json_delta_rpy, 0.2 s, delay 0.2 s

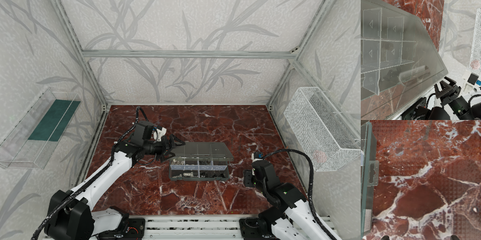R 205 -268 112, 66 -2 -75, -5 -100 -2, 48. L 267 64 216, 24 -83 -50, 13 -48 87, 85. Camera -117 51 886, 63 0 -77, 0 -100 0

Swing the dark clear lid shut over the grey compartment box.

{"right": {"position": {"x": 1.7, "y": 1.5, "z": -0.4}, "rotation": {"roll": -0.1, "pitch": 0.0, "yaw": 0.2}, "grip": 0.53}, "left": {"position": {"x": -5.3, "y": 0.3, "z": -24.4}, "rotation": {"roll": 1.3, "pitch": 1.3, "yaw": 0.6}, "grip": 0.91}}
